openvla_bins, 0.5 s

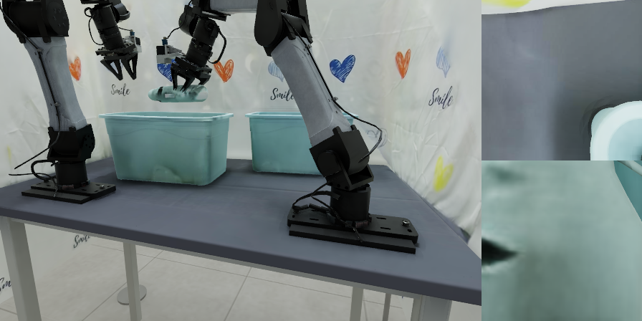R -158 -187 769, -41 83 37, 32 -24 92, 63. L -364 -270 880, 14 79 60, 96 5 -28, 49. Camera 214, 0 -98 -21

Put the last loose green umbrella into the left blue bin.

117 178 147 127 127 128 62 128 128 128 128 128 128 134
